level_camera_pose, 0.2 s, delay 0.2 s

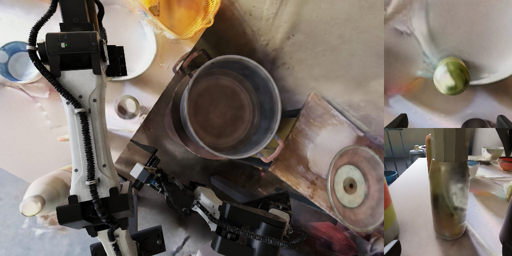R -39 643 -61, -82 5 57, 57 0 82, 93. L -96 593 178, -2 97 23, 99 -1 14, 81. Camera 714, 24 97 3, 97 -24 0
R490661235418505557557500582093 L476648294498597523599499514081

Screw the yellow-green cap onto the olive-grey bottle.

R490663235418509556557499582094 L476649294498598522599499513082
